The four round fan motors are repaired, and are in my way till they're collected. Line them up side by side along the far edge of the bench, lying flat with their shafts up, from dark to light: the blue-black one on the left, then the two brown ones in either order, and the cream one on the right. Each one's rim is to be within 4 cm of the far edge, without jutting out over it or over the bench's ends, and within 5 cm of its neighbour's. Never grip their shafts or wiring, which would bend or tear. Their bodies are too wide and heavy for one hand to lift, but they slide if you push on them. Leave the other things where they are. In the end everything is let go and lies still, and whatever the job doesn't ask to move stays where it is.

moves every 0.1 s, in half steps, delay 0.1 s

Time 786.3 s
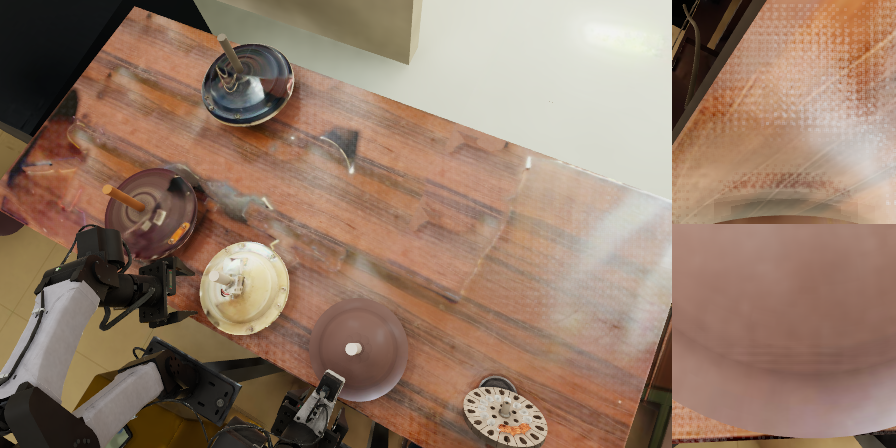C573 R472706228523586545587503450066 L405706275535593505485500599075

R519510490496496492500
R519510490496498492500
R519510490496498492500
R519510490496498492500
R519510490496498492500
R519510490496498492500
R519510490498498493500
R518514500498494493500
R516518508498490496500
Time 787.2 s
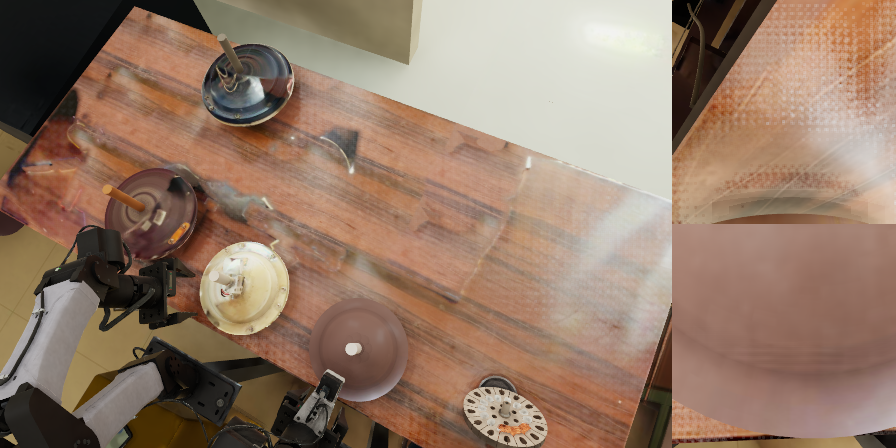C573 R472706228523586545587503451066 L405705275536593504485501599075

R523522514497490495500
R528522516497490495500
R527520515494490495500
R525520511494490495500
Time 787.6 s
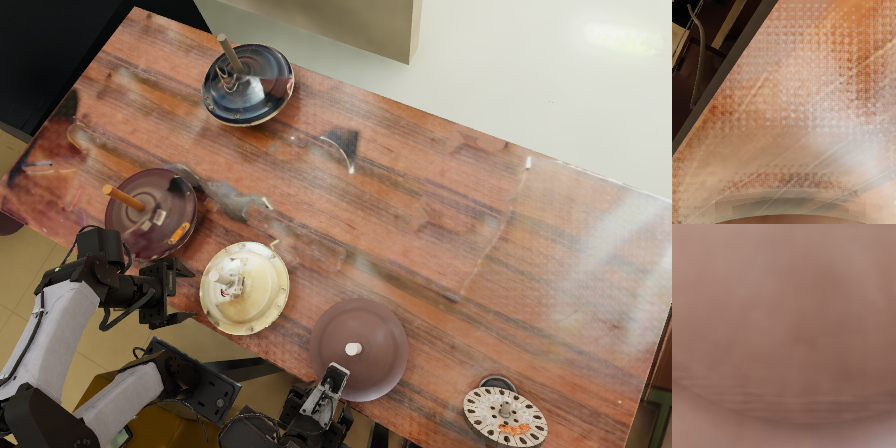C573 R475708231523586545588501452066 L405705275535593504485501599075

R517516511494490498500
R514514512494490498500
R509506523500490500500
R509500536507488501500
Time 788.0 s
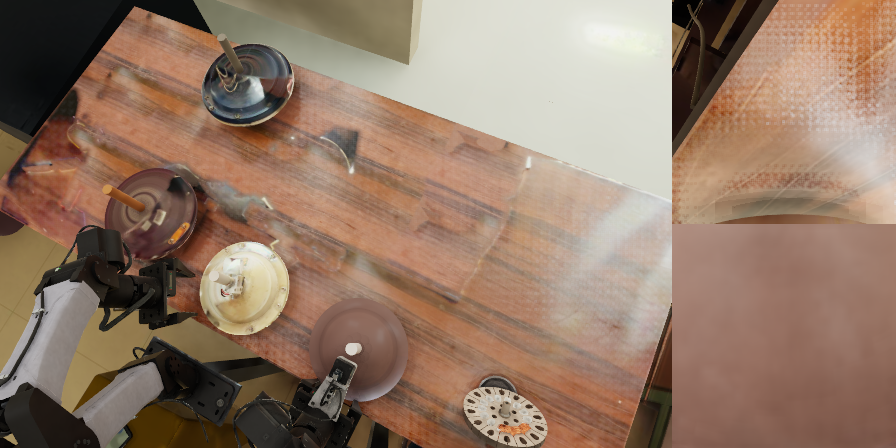C573 R478710231524588540588498453066 L405705275535593504485501599075

R508490553516486500500
R507484566521486500500
R509474583527486499500
R507468597533486499500
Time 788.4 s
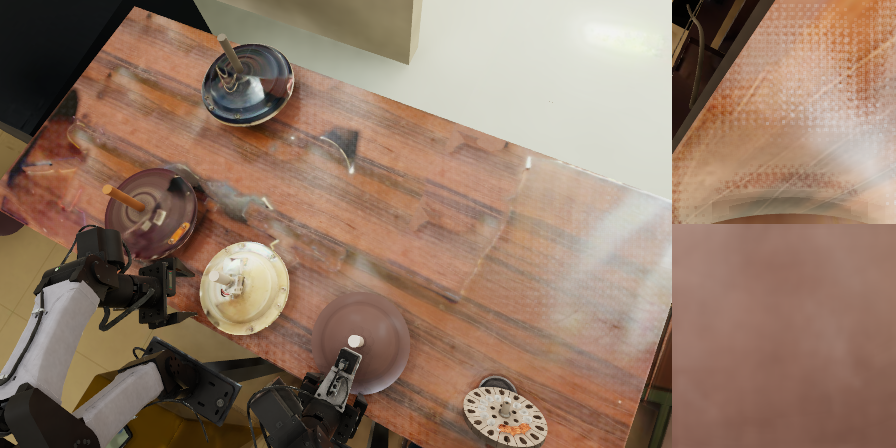C573 R480710234522590539590497456066 L405705275535593505485501599075

R506456620538484501500
R505444640541482501500
R512442654541480501500
R517436663543480502500
